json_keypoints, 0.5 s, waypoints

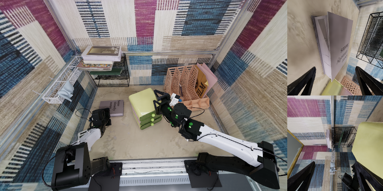R 313 -16 348, 88 48 -2, -2 -1 -100, 93. L 360 340 80, 79 1 -61, 61 3 79, 93. Camera -43 58 805, 63 -1 -78, -3 -100 -1
{"right": {"points": [208.2, -73.9, 350.9, 314.5, -15.6, 405.0, 312.5, -17.3, 291.6]}, "left": {"points": [265.6, 338.4, 153.6, 394.9, 341.5, 124.5, 325.9, 338.3, 35.5]}}

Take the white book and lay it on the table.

{"right": {"points": [208.3, -73.9, 351.1, 314.6, -15.5, 405.3, 312.7, -17.4, 291.6]}, "left": {"points": [260.5, 340.0, 152.1, 388.5, 344.6, 116.8, 314.2, 341.5, 30.7]}}
